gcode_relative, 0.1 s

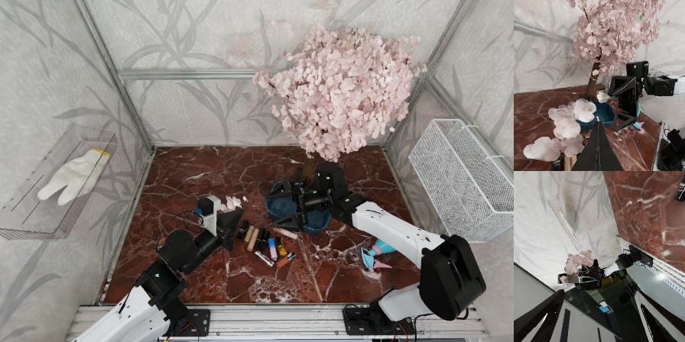R 242 10 253, -15 97 -18, -39 -23 -89, 95. L 216 106 288, 74 -68 0, -65 -71 28, 1. Camera -122 52 880, 63 1 -77, 0 -100 -1

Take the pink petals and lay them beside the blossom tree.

T1 G91 G1 X0.5 Y4.1 Z2.1 A0.1 B1.0 C0.1 S95.1
T2 G91 G1 X-2.2 Y-1.9 Z-1.9 A0.1 B-0.8 C-0.7 S0.0
